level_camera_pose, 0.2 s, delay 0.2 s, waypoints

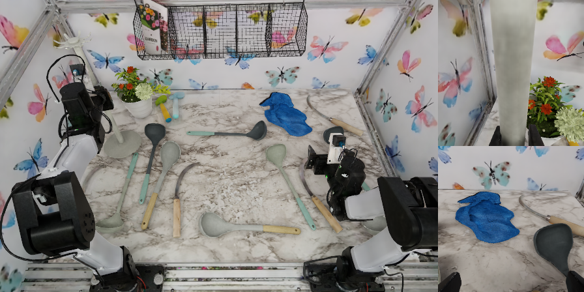R 337 730 485, 1 24 97, 100 -2 0, 93. L -394 553 606, -24 18 95, 97 1 24, 19. Camera 835, -2 83 56, 100 2 0
R584682371501524597600498500093 L401638401476518595597501524019

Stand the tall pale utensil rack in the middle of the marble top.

L405625399476509597597501524000
